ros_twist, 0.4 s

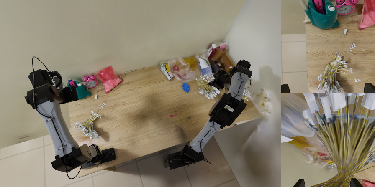R 444 -450 142, 47 31 -83, -81 53 -27, 57. L 252 367 304, 42 10 -90, 27 -96 2, 92. Camera -93 4 992, 46 0 -89, -1 -100 0

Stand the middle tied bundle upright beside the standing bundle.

right_twist: {linear: {x: 0.002, y: -0.001, z: 0.001}, angular: {x: 0.00, y: -0.02, z: 0.00}}
right_gripper: {position: 0.018}
left_twist: {linear: {x: 0.000, y: 0.000, z: 0.000}, angular: {x: 0.00, y: 0.00, z: 0.00}}
left_gripper: {position: 0.092}
